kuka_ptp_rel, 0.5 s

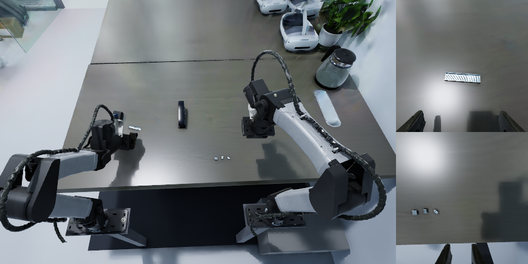R joints 19 77 67 -69 3 20, 246 -238 155, 19 1 -98, -3 -100 -2, 22. L joints -10 80 21 18 3 1, 332 245 49, 75 -18 -64, -22 -98 2, 74. Camera -150 -26 833, 52 -2 -85, -4 -100 1

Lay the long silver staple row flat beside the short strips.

R: PTP_REL {A1 -3.13, A2 -1.20, A3 1.62, A4 -1.42, A5 -0.45, A6 -3.14}
R: GRIP(23.5)
L: PTP_REL {A1 1.32, A2 10.28, A3 -3.50, A4 17.06, A5 2.33, A6 0.66}
L: GRIP(75.0)
